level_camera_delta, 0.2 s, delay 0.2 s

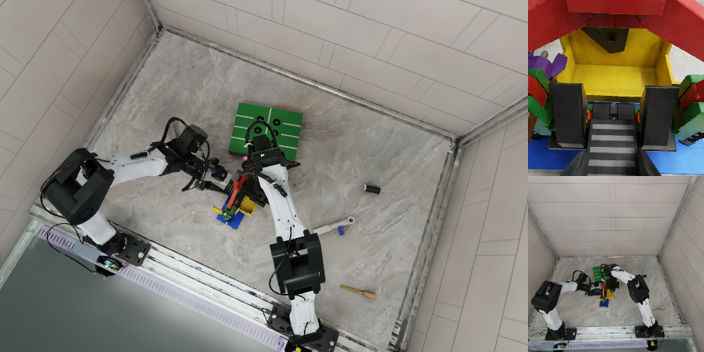R -15 935 172, -17 96 -21, -88 -5 47, 3. L -109 947 218, 76 52 -38, -44 -1 -90, 35. Camera 1012, 0 97 26, 100 0 0

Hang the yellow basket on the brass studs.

R496500501500499499497 L500500500500500500465
